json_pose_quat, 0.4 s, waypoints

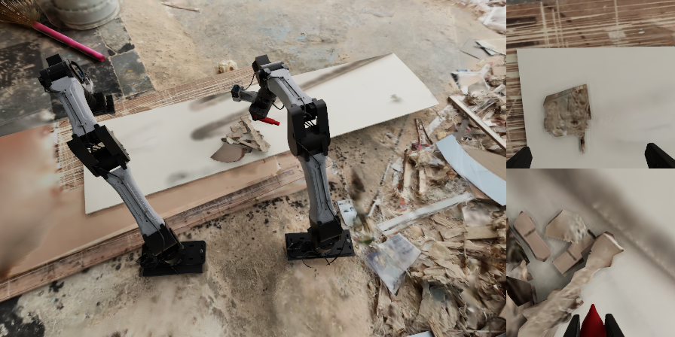R 475 -60 75, 11 26 -96, 90 -43 -1, 22. L 461 489 144, 25 12 -96, 25 -97 -6, 94. Camera -180 -20 891, 47 -2 -88, -6 -100 -1
{"right": {"position": [0.475, -0.060, 0.075], "rotation": [0.081, -0.836, -0.529, -0.120], "gripper": 0.022}, "left": {"position": [0.461, 0.489, 0.144], "rotation": [0.046, -0.983, -0.122, -0.132], "gripper": 0.094}}

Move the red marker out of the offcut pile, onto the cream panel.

{"right": {"position": [0.485, -0.128, 0.066], "rotation": [0.076, -0.861, -0.489, -0.120], "gripper": 0.018}, "left": {"position": [0.460, 0.489, 0.144], "gripper": 0.095}}
